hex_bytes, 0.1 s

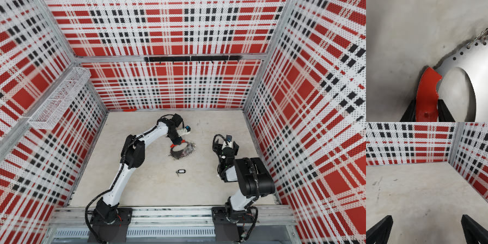R 255 793 496, 23 23 95, 97 -5 -22, 92. L -43 879 554, 26 96 10, 48 -4 -88, 28. Camera 894, -1 77 64, 100 2 0

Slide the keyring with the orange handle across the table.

80080080080080080000080E8448458097FE7FFE9B
